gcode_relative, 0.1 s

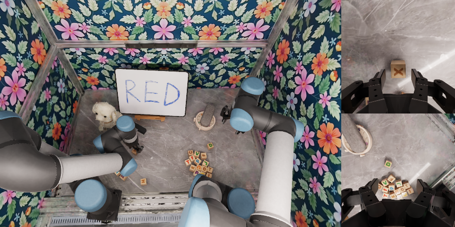R 326 -289 295, -2 1 -100, -71 -71 1, 68. L 289 196 58, 0 0 -100, -48 -88 0, 46. Camera -152 -16 1115, 55 1 -84, 5 -100 2

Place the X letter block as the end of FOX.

T1 G91 G1 X3.0 Y6.2 Z-25.6 A-0.1 B-0.1 C-2.9 S45.9
T2 G91 G1 X0.1 Y-0.1 Z-3.1
